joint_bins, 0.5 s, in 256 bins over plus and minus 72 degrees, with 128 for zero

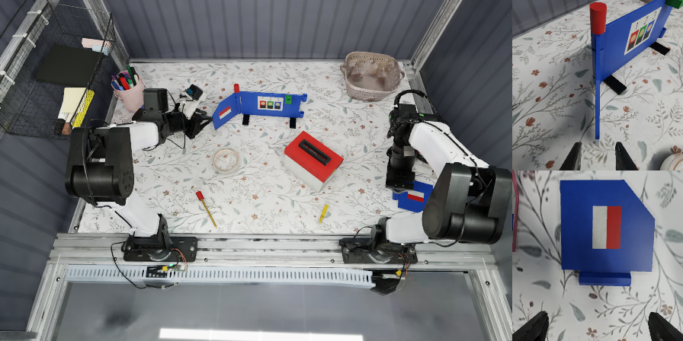R joints -6 77 49 -64 17 100, 194 -377 72, -5 -29 -96, -96 27 -3, 79. L joints 0 93 45 7 40 28, 395 198 99, 58 -63 -51, -73 -68 0, 25. Camera -196 23 840, 47 2 -88, 1 -100 -1

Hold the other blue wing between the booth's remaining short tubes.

128 128 127 128 128 128 224 128 128 128 128 128 128 73
